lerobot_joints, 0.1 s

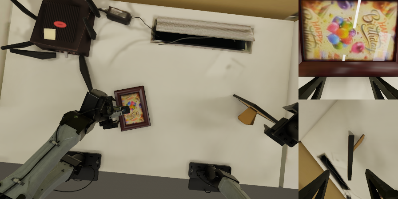R joints -19 84 86 -74 5 101, 289 -423 218, 26 -17 -95, -82 47 -31, 79. L joints -21 89 42 -29 17 51, 243 165 15, 10 -35 -93, -96 -28 1, 91. Camera 298 25 707, 2 -2 -100, 10 -99 2
{"right_j1.pos": -18.7, "right_j2.pos": 84.5, "right_j3.pos": 85.8, "right_j4.pos": -73.8, "right_j5.pos": 4.6, "right_j6.pos": 100.5, "right_grip.pos": 85, "left_j1.pos": -21.0, "left_j2.pos": 89.1, "left_j3.pos": 41.5, "left_j4.pos": -29.4, "left_j5.pos": 16.9, "left_j6.pos": 50.8, "left_grip.pos": 98}

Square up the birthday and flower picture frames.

{"right_j1.pos": -19.8, "right_j2.pos": 86.1, "right_j3.pos": 85.8, "right_j4.pos": -73.8, "right_j5.pos": 3.6, "right_j6.pos": 100.4, "right_grip.pos": 86, "left_j1.pos": -21.4, "left_j2.pos": 90.1, "left_j3.pos": 42.0, "left_j4.pos": -28.6, "left_j5.pos": 17.6, "left_j6.pos": 50.3, "left_grip.pos": 99}
